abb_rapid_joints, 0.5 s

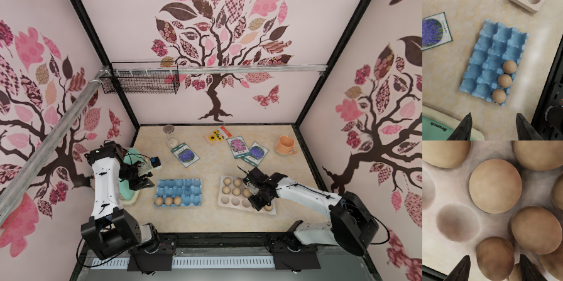R joints 37 76 40 -50 1 3, 166 -179 52, 6 4 -100, 57 -82 0, 53. L joints 23 76 75 -91 29 93, 209 307 219, 17 -44 -88, -93 -36 1, 50. Camera -131 43 888, 64 0 -77, -1 -100 -1
T_ROB_R: MoveAbsJ [37.3,76.0,40.4,-49.9,0.6,2.8], vmax, fine, tool0;
T_ROB_R: g_MoveTo 53.3;
T_ROB_L: MoveAbsJ [23.4,75.6,74.9,-90.6,28.8,92.8], vmax, fine, tool0;
T_ROB_L: g_MoveTo 49.7;

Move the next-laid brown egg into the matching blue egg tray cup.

T_ROB_R: MoveAbsJ [37.3,76.1,40.4,-49.9,0.6,2.8], vmax, fine, tool0;
T_ROB_R: g_MoveTo 43.1;
T_ROB_L: g_MoveTo 48.8;
